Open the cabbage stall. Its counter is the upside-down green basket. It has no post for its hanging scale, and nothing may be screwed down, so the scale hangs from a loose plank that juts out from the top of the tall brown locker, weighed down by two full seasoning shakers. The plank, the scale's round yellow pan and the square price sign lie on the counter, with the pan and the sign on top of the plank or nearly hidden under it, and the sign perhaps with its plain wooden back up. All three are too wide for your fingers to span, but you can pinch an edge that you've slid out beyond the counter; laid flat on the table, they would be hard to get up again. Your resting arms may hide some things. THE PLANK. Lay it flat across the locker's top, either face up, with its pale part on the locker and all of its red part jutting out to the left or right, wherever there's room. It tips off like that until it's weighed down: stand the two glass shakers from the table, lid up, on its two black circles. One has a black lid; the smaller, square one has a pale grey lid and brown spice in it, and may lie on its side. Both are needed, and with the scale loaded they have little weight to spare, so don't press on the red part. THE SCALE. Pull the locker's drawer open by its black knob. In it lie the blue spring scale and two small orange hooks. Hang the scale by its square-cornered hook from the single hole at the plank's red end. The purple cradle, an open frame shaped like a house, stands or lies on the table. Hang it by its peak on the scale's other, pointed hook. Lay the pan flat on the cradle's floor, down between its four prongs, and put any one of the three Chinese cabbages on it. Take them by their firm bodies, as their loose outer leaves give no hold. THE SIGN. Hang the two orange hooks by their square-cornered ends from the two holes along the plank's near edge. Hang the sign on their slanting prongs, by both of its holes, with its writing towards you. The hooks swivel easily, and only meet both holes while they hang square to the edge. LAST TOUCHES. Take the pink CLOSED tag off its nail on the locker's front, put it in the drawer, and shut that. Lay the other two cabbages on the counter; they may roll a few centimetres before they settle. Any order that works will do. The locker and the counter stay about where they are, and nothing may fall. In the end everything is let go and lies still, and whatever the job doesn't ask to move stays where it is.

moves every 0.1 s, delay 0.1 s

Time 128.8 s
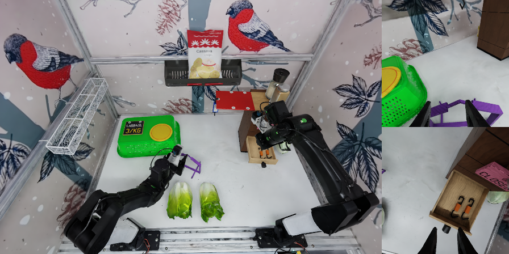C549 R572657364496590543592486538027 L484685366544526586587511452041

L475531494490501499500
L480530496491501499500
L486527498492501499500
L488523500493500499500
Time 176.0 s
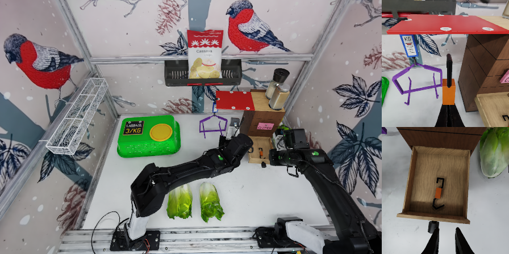C549 R588673356497584554600505497021 L542652378514523596599500486002

R484494518503501520500 L500487523508491500498
R483494514503498516500 L501489518506493499498
R482495510502496512500 L499491518505494498498
R483496506501495509500 L500494517504495498498
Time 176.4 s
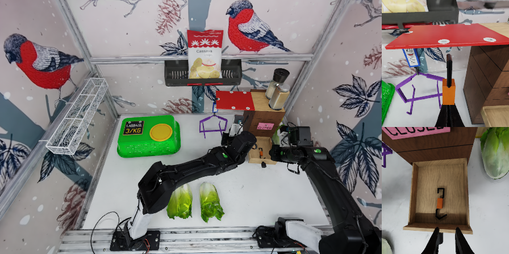C549 R589673360491582557598517491021 L543650382509519598599503490002

R484497505501494507500 L501495517504496498498
R485497504501494507500 L501496517503496497498
R485498504500494506500 L502496516503497497498
R487498503500495505500 L503496516503497497498
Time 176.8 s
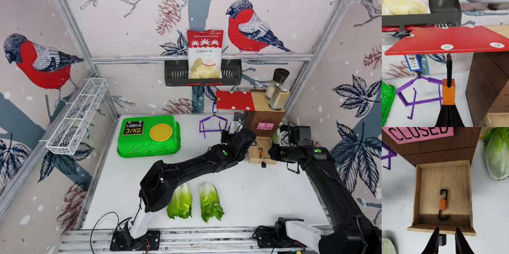C549 R587672360488581557598520493021 L543650385507518598600502492002

R490499502500496504500 L503497513503498497498
R494499500500498503500 L504499511503498498498
R496500500 L504499508502499498498
L504499508502499498498
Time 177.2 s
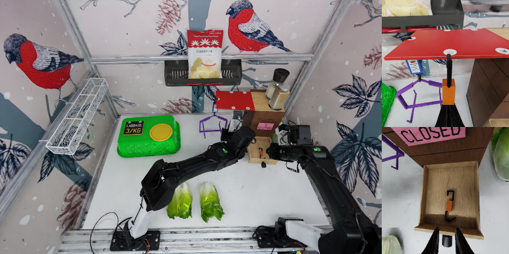C549 R585672361483580557597523496021 L542650387507518598600502493002

L504498507502499498498
L504498507502499498498
L503499506502499498498
L502499504
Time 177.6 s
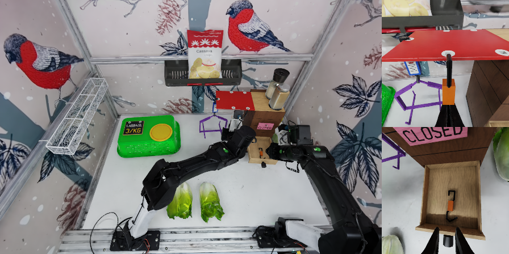C549 R585672361483580557597524496021 L543650388506517598600502493002

L500498502
L500496501
L499497500
L499498500
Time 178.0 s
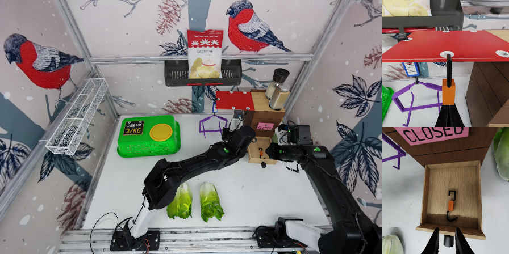C549 R585672361483580557597524496021 L544649389506516598600500493002

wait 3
L500500504
L500500507
L501500510
L501503510
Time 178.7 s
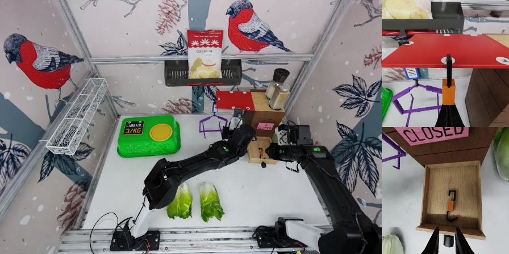C549 R585672361483580557597524496021 L543648391506515599600499494002

L502505507
L503507506499502502498
L504506506499502502498
L505505507499502502498
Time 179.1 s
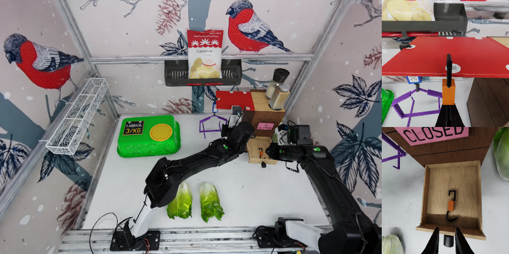C549 R585672361483580557597524496021 L543648393504515599600500496002

L505504508
L504504505
L503503502
L504503500
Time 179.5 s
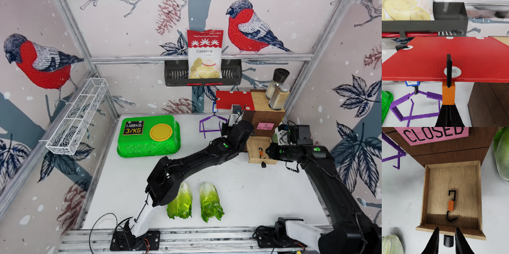C549 R585672361483580557597524496021 L543648395504515599600500496003

L504503499
L504503499
L504503499
L503503500
L502503500
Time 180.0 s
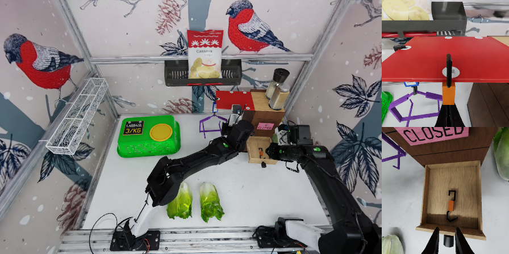C549 R585672361483580557597524496021 L544648395506515599600500494003

L501503500
L500502500
hold
hold
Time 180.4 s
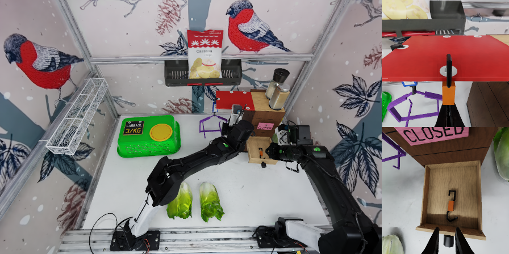C549 R585672361483580557597524496021 L544649395506516599600501494003

hold
hold
hold
L500500500
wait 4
L500501500
L500502500
L500505500
L500508500
L500508500
L500508500
L500508500
L500508499
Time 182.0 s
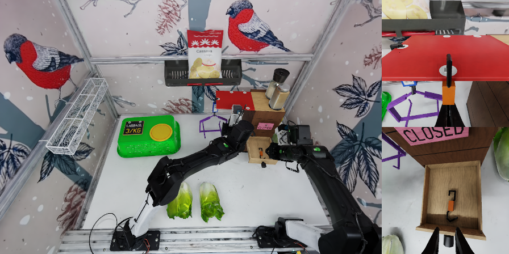C549 R585672361483580557597524496021 L544649395506515599600500494003

L500507499
L500504500
hold
hold
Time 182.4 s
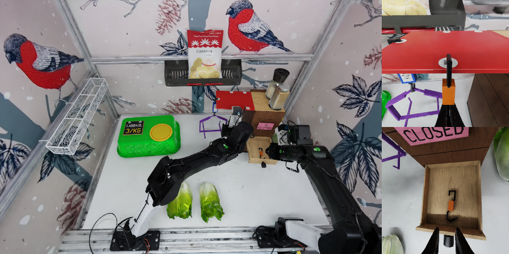C549 R585672361483580557597524496021 L544651395506516599600501494003

hold
R499503506502501500500 L499500500500500500520
R499507512503502501500 L499500500500500500520
R499513514503504502500 L500500498500500500514
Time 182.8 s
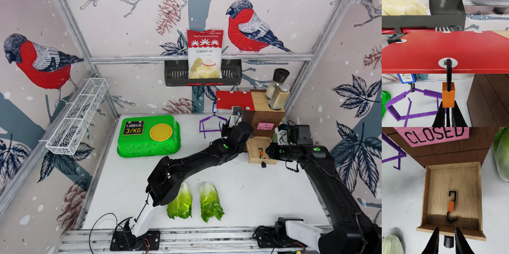C549 R584672362483579559597524496021 L544651395506516599600501494021

R500519513502505502500 L501498496
R500520511501505502500 L500497486
R500518512502505502500 L497495478500499499500
R500519510501504502500 L497491468
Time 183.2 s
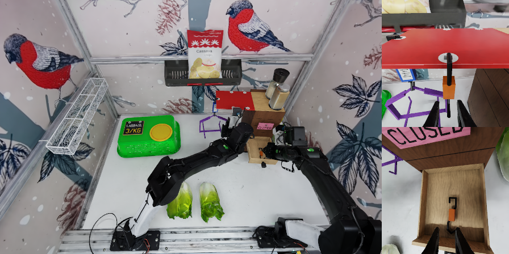C549 R584677366483578560596526493021 L544656394505517598600504494021

R500520507499503502500 L496478464501500496500
R500517504499503501500 L493465470503500494500
R500511502 L490463481503498493500
R501506500 L489468491503497494500
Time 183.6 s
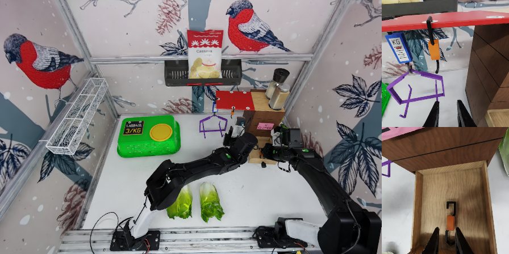C549 R584682367484579560596528490021 L546655384508518598599505491021

R501506504 L490477495502498495500
R500508508501501500500 L491480497501498496500
R499512510 L491481497501498496500
R499513509 L492480497501499496500
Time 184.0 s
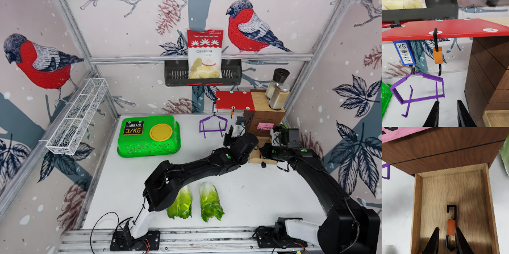C549 R583683370484578561596528490021 L545654384507518598600504492021

R499511505 L493480497502499496500
R500510504 L494483497502499497500
R500510503 L497490499
R500511502
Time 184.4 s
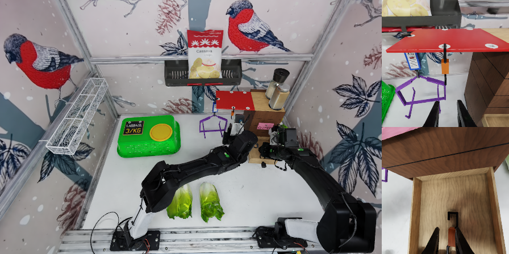C549 R583685372484577561595528490021 L543649383506515599600500494021

R499513501498500500500 L502504501
R500513500 L502504501
R500513499 L502504501
R500513496497500500500 L502504501
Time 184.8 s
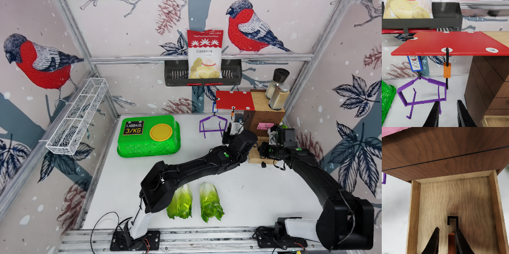C549 R583686373484576562595528491021 L543648383506515599600500494021

R500513494496500500500 L502504501
R500513494495500500500 L502504501
R500513493495500500500 L502504501
R500513493495500500500 L502504501
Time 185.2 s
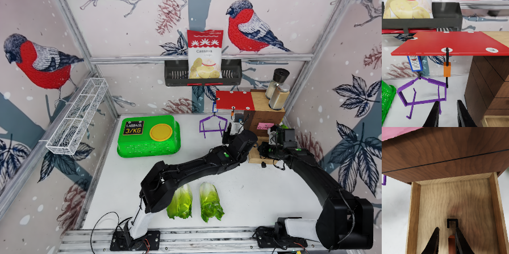C549 R583686374484576562595528491021 L543648383506515599600500494021

R500511493496500500500 L502504501
R500511493496500500500 L502504501
R500511493496500500500 L502504500
R500509493496500500500 L502503500
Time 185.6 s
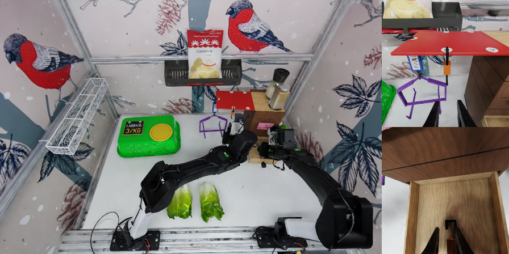C549 R583687374484577562596528490021 L543649383506516599600501494021

R499508493496500500500 L501502500
R499508493496500500500
R499508494496500500500
R499508494496500500500
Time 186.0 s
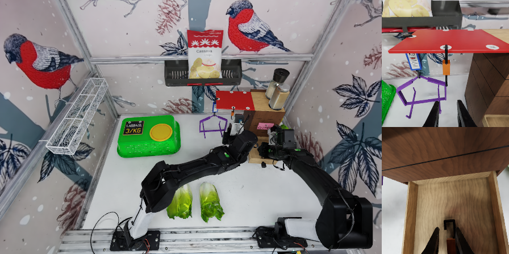C549 R583687374485576563596527490021 L544650383506516599600501494021

R499507495497500500500
R499507495497500500500
R499506495497500500500
R499506495496500500500
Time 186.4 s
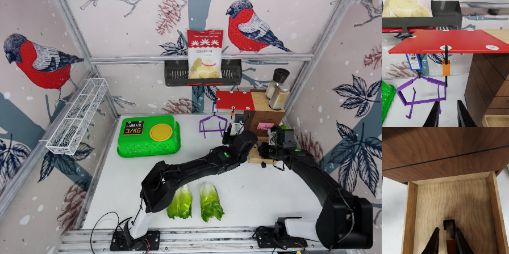C549 R583687374485576563596527490021 L544649383506516599600501494021

R498506495496500501500
R498506495496500501500
R498506495497499501500
R498506495497499501500
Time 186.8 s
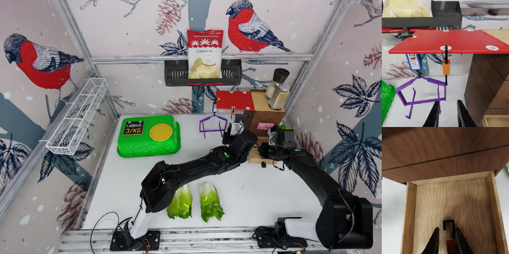C549 R584687374485576563596527489021 L544649383506516599600501494021

R498506495497499501500
R498506495497499500500
R498506495497499500500
R498506495497499501500
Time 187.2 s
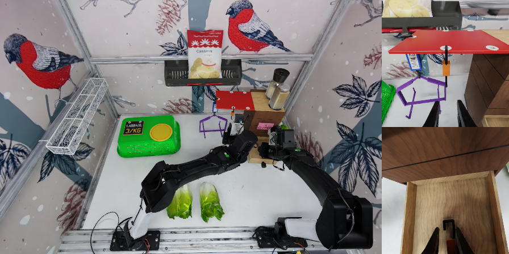C549 R584687374486576563596527489021 L544649383506516599600501494021

R498506495497499501500
R498505495497499501500
R498505495497499501500
R498505495497499501500
R498505495497499501500
R498505495497499501500
R498505496497499501500
R498504497
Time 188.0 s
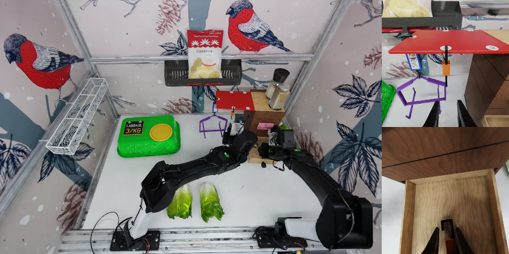C549 R584688373486577562596527489021 L544649383506516599600501494021

R498504497
R498504497
R498504497
R498504497498499501480
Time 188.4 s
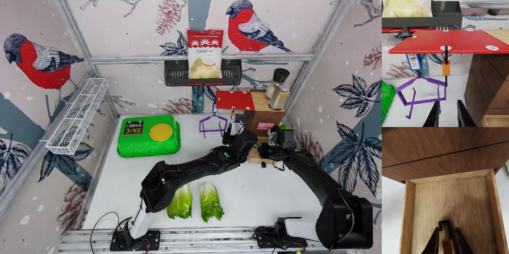C549 R584688373486577562596526489017 L544649383506516599600501494021

R498504497498499501480
R497502497498499502489
R497503497498499502489
R497503497498499502489
R497502497
R497503497
R497502496497499502490
R497502495497499502490
R497497492496499502490
R497491489495500502490
R497482485495500502490
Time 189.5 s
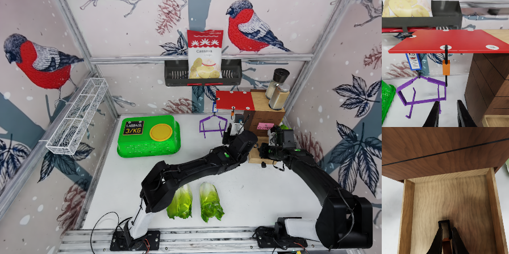C549 R584688373486578560596526489013 L544650383506516599600501494021

R497474484497500501490
R498465481501500501490
R498456475504500501490
R499458476504500501490
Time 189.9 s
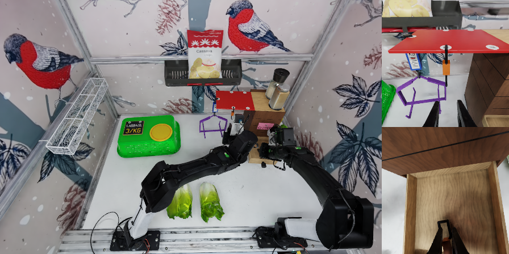C549 R582685370485579559596526489012 L544650383506516599600501494021

R501467478
R501480484
R501485489499500501495
R499486490499500501495
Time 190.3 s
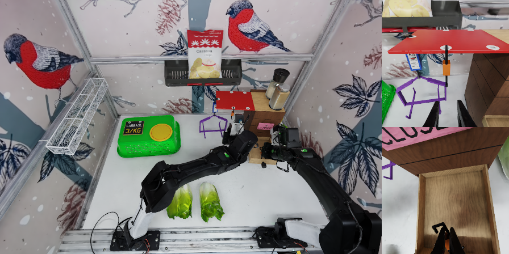C549 R583680368486578561596526489007 L544650383506516599600501494021

R499486490499500502495
R500474506508500501500
R501473512511500501500
R502476514511501500500
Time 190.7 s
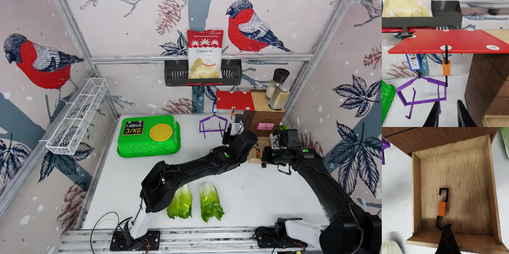C549 R582682360484584551596526487000 L544650383506516599600501494021

R500500500500500500500
R500500500
R501502500
R501499504
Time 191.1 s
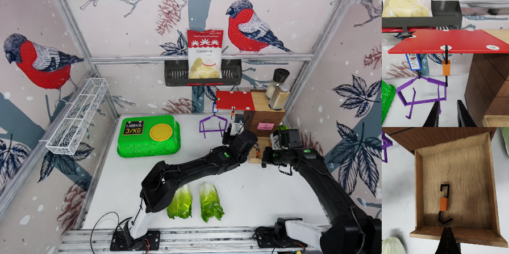C549 R582681359484585550596526487000 L544650383506516599600501494021

R501499505
R501499505
R501499506
R501499506
R503494504502502499519
R506488503501504497519
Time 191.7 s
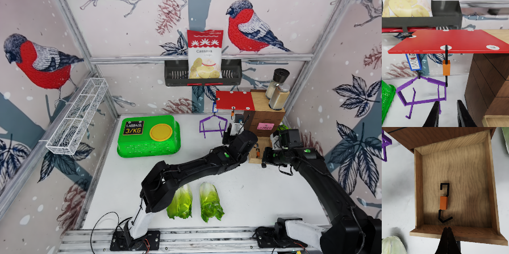C549 R582681359483585550596526487005 L544650383506516599600501494021

R508486505501508491514
R509488507500512486500
R504494509500513481500
R503498510499513480500
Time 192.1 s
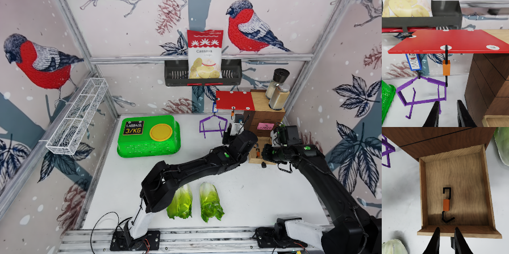C549 R580677361493585552597519483019 L544650383506516599600501494021

R506500508500512483500
R508499507501510486500
R508498505502508489500
R503497506502506490500
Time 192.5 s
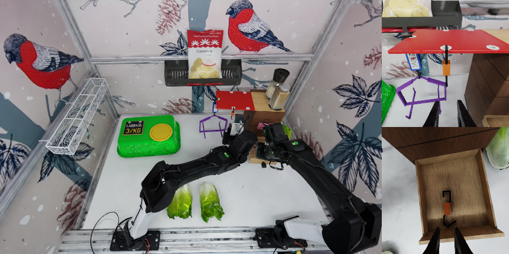C549 R579677362506586550597506477019 L544650383506516599600501494021

R501497507501505491500
R500497507501504491500
R501498507501504492500
R503498504502504493500
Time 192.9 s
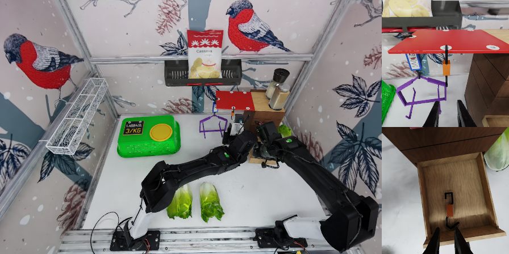C549 R576677363512586549597501476019 L544650383506516599600501494021

R505498504502504494500
R506498503502503495500
R506498503502503496500
R505498503502502496500
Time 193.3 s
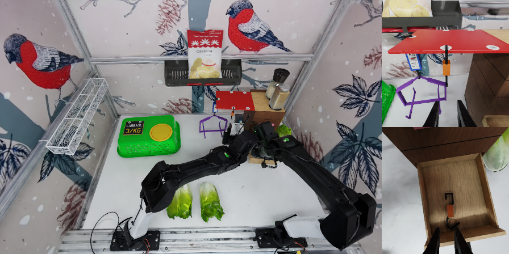C549 R577677363514586549597499474019 L544650383506516599600501494021

R505498503502502497500
R504499503501502497500
R502499503
R501499502
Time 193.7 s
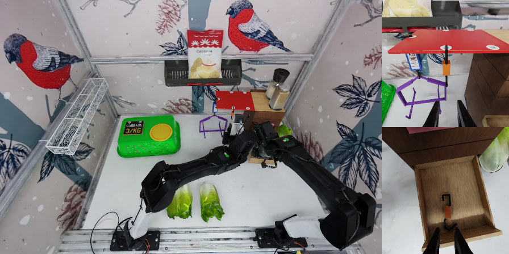C549 R578677364518585550596496472019 L544650383506516599600501494021

hold
hold
hold
hold
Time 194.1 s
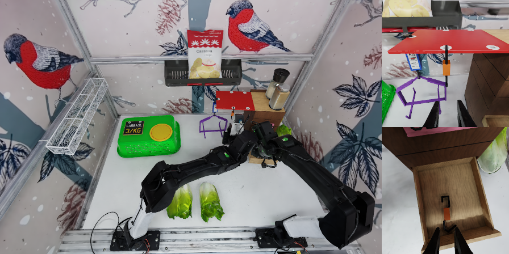C549 R578677364518585550596496472019 L544650383506516599600501494021

R500504503501499501500
R501508506501499502500
R502515506500499502500
R504523504498499501500
R503522501496499501500
R500517501497498501500
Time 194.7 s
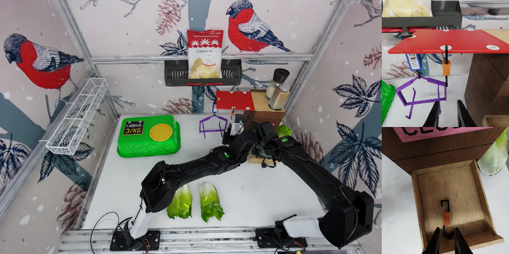C549 R579679366519584550595496471019 L544650383506516599600501494021

R498514505499498502500
R498515507499497502500
R500519507498497501500
R500521507498497501500
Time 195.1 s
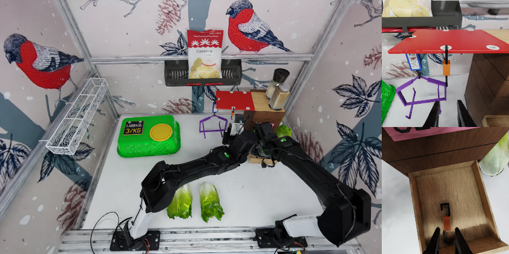C549 R579680368518584551596497471019 L544650383506516599600501494021

R500518504498497501500
R500517503498498502500
R500516503498498502500
R500517502497498501500
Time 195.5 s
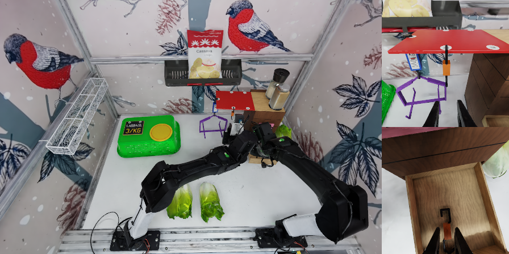C549 R580683370518583552596497470019 L544650383506516599600501494021

R500519500496498501500
R500520499496498501500
R500519497497498501500
R500516497497498501500
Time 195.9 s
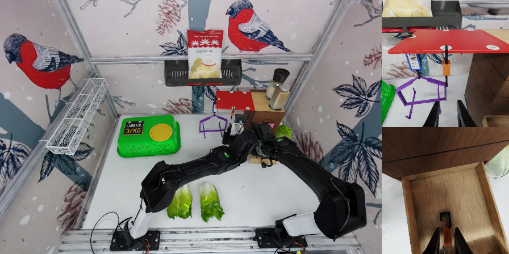C549 R580685370519584551595497470019 L544650383506516599600501494021

R499513498497498501500
R499510498498498501500
R499510498498498501500
R499510498498498501500
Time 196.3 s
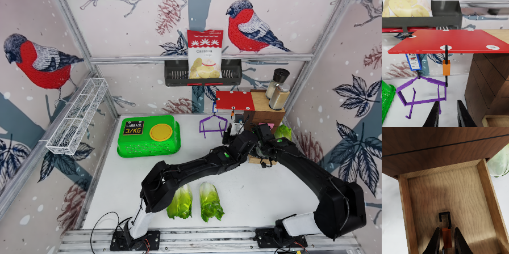C549 R580686370519584551595496471019 L544650383506516599600501494021

R500509498497498501500
R499506499
R499503499
R499502499
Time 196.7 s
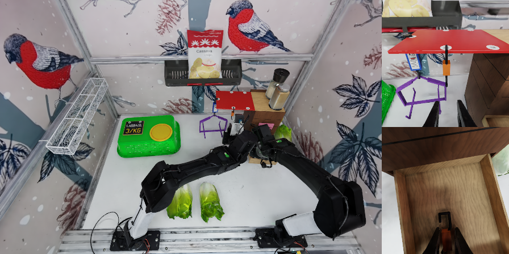C549 R580688370517585549596496472019 L544650383506516599600501494021

hold
hold
hold
hold
R501499500501500500481 L500500500500500500493
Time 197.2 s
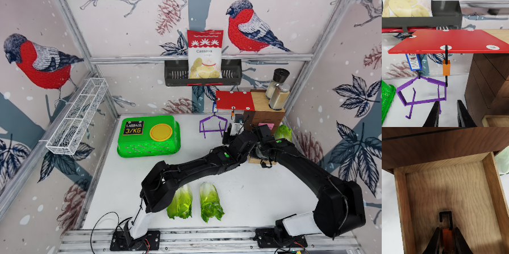C549 R580689370517586549596497473015 L544650383506516599600501494020

R501499500501500500481 L500499500500500500493
R501499500500500500491
R500500499500500500491
R501500499500500500491
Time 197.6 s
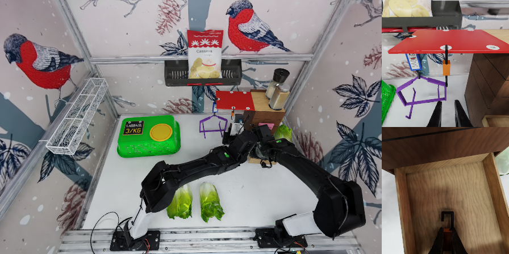C549 R580689370517585549596497473010 L544650383506516599600501494015

hold
R500499500501500500491
R500498502502501500491
R500492503507501500491
R500487504511501499491
R500481503515501498491
R502474502517501497491
